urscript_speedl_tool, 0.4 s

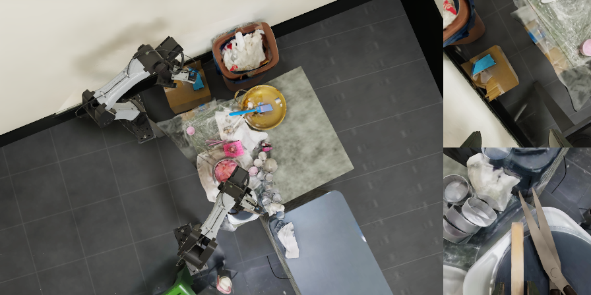R 111 1421 -127, 47 82 -32, -53 -2 -85, 19. L -178 1288 362, 25 97 -6, -20 -1 -98, 55. Camera 1489, 0 100 7, 100 0 0

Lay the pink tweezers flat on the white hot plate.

speedl(in_tool([0.021, -0.036, -0.103, 0.12, -0.11, -0.29]), a=5) # right
rq_move(203) # right
speedl(in_tool([0.000, 0.000, 0.000, 0.00, 0.00, 0.00]), a=5) # left
rq_move(99) # left
